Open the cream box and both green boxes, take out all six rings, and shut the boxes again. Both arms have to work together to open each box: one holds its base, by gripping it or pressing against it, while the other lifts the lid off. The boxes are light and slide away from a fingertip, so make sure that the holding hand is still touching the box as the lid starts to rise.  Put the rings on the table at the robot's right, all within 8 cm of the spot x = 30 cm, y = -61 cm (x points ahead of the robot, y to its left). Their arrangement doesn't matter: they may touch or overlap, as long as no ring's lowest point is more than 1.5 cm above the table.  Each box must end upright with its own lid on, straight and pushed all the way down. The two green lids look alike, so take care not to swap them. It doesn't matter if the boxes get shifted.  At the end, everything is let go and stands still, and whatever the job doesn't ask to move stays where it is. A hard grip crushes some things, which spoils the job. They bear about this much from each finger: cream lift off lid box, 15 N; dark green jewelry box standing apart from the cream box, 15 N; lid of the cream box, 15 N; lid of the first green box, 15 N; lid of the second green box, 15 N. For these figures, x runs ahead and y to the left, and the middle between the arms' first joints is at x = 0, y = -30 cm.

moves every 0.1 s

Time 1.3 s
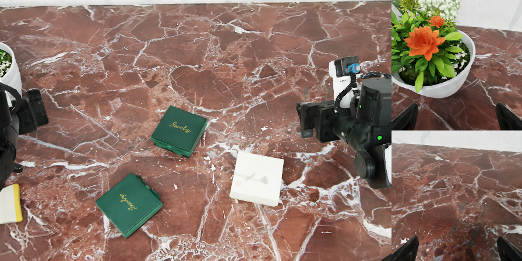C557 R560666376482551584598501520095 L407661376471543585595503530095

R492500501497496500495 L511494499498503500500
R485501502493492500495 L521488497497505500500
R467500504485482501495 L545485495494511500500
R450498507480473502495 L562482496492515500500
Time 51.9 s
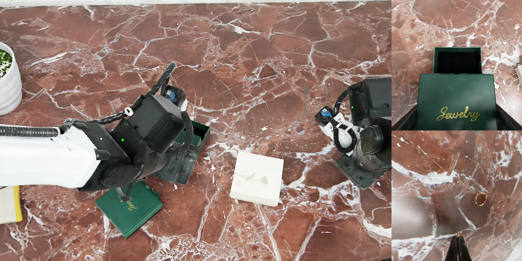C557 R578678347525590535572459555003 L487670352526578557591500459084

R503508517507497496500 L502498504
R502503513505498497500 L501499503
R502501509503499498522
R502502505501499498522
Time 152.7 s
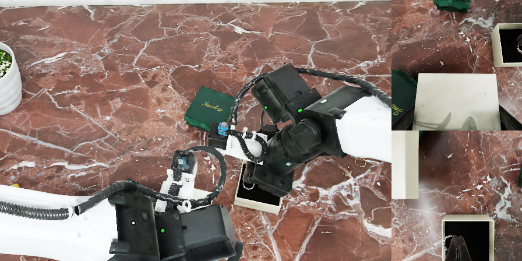C557 R520667334462592509525501597002 L492666319515578561597501476088

R498499500
hold
hold
hold
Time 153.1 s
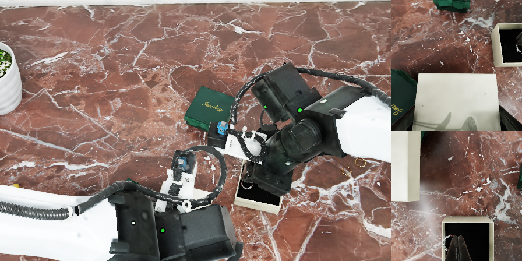C557 R519667334461591509525501597002 L492666319515578561597501476088

hold
R510499504500502500500
R519497508500504500500
R541494517499509499500 L509498503
R557493520498512499500 L518496506
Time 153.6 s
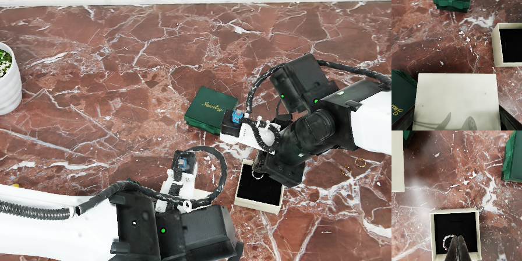C557 R527665340460591514533499594002 L493667319514578561597501476088

R568500522497513498500 L540491513500499500500
R569507522497512499500 L557485519
R564520519497510499500 L567484522500499499500
R561531519496509499500 L564486524500498501500
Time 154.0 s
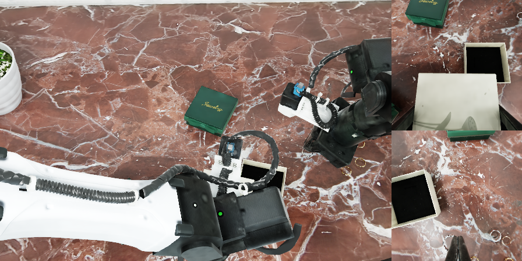C557 R551666349465591522551499586002 L513663324516577562597499477088

R546541514496507500500 L549502515
R534544511498505500500 L537516507499499504500
R516538505 L517523500499499504500
R505533499499500501500 L509521498499499503500
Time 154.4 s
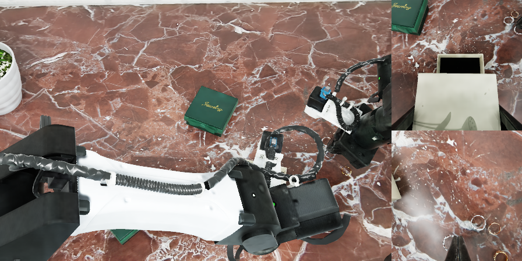C557 R563677354467591524558500582002 L524668327513578561597502478088

R499522496 L504509499
R498515495 L505500499
R498511492497500501511 L505497500
R498512490496500501511 L505497500
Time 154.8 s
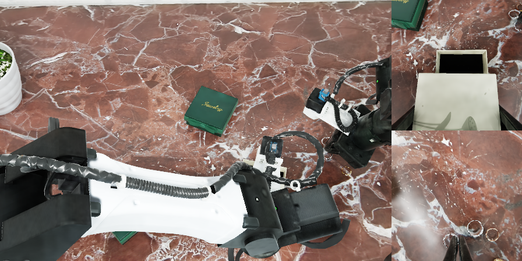C557 R563678356467591527557497582009 L524670327512578561597503478088

R498512488495500501508 L505497500
R498512487494500501500 L505497500
R498511489494500501500 L505497501
R499507492496500501500 L503499501
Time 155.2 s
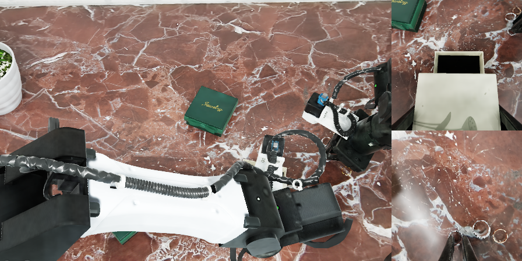C557 R562680354466591524557499582012 L525669327513578561598501478088

R500494495
R501482497
R510462499
R520443504
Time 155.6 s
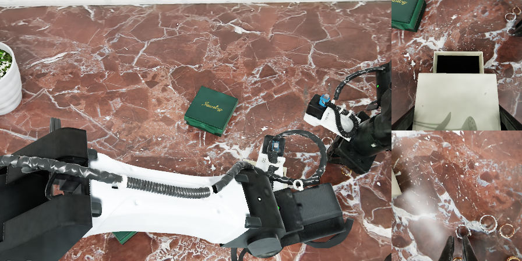C557 R564677353466592521558502582012 L526669327513578561598501478088

R523444506
R519457500
R508479491497498500500
R502489490496498500500
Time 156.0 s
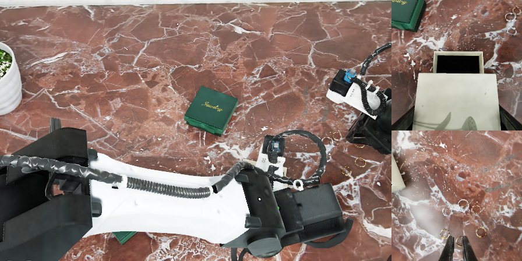C557 R570666354466591523558501581012 L526669327513578561598501478088

R500491495
R500490500
R501490503
R501489504
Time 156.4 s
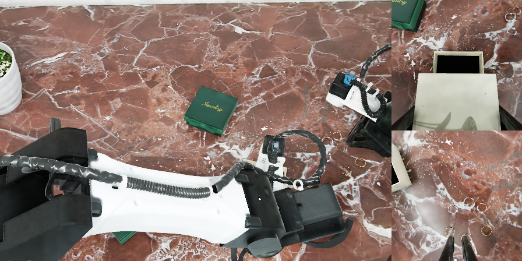C557 R569666353466592521558503582012 L526669327513578561598501478088

R502491504
R501493502
R501496501
R500499500
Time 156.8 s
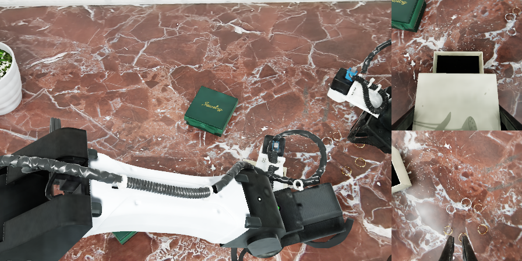C557 R569664353466591522557501582012 L526669327513578561598501478088

hold
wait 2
L503499503503500502500
L506498507506500504500
L511496514511500506500
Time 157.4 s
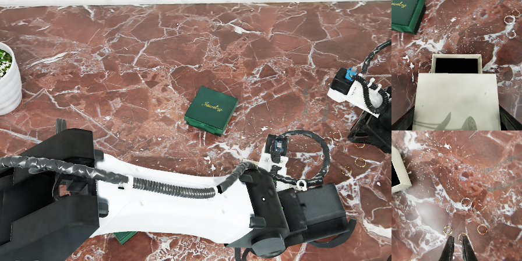C557 R569664353466591522557501582012 L527669328512576564598502479088

L513494518514500509500
L510493516513500510500
L506493512511501509500
L500494506507501508500
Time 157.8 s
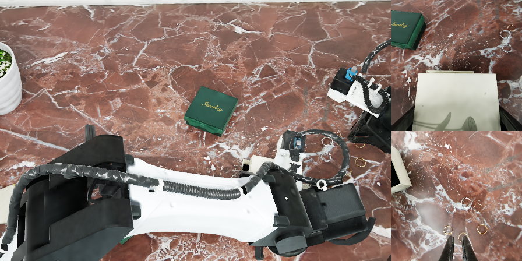C557 R569664353466591522557501582012 L532669333507569572598510481088

L497495503505501506500
L498496501503501504500
L498498499502502504500
L498499499501502504500
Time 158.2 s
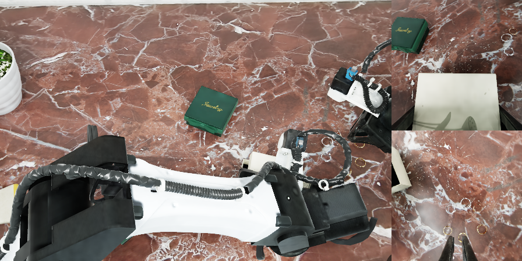C557 R569663354466591523557501582012 L531668334506568574598512481088

L499499498501502503500
L499499498
hold
hold
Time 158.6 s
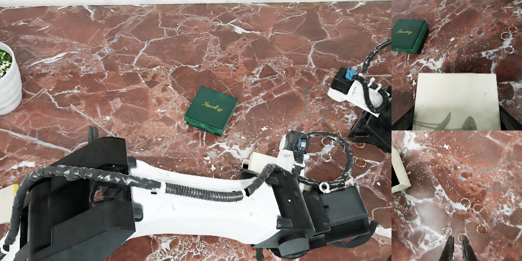C557 R569663354466591523557501582012 L531668333505567574597514480088

hold
L500502501
L500505501
L500508501
L500510501
L499512501
